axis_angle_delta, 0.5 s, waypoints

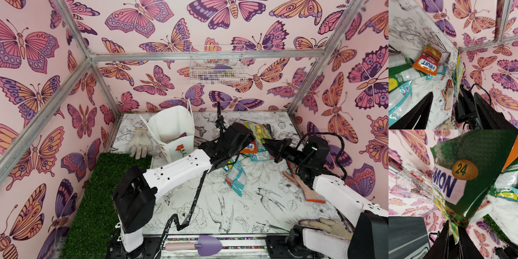R 357 -233 211, 73 65 -23, -48 24 -85, 16. L 354 -134 251, 67 -58 -45, 11 -53 84, 72. Camera -52 69 798, 64 0 -77, -1 -100 -1

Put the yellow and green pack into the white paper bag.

right position: 0.0 0.0 0.3; rotation: -0.17 -0.99 -0.01 0.6; gripper: 1.2
left position: 0.3 -0.5 1.1; rotation: -0.80 -0.56 -0.23 2.2
